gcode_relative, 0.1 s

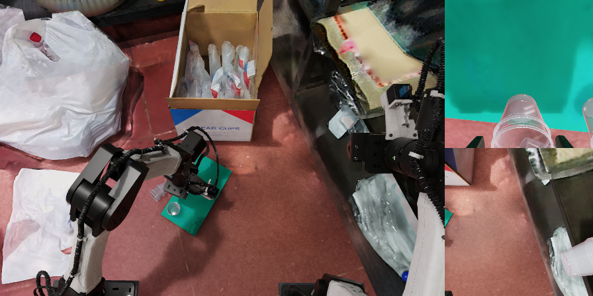R 272 -324 466, 50 -1 -87, 1 -100 1, 94. L 313 88 58, 0 1 -100, -93 37 1, 49. Camera 17 -36 1055, 39 1 -92, 1 -100 0

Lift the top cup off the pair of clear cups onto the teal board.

T2 G91 G1 X0.1 Y0.1 Z0.3 A0.0 B0.0 C0.0 S44.0
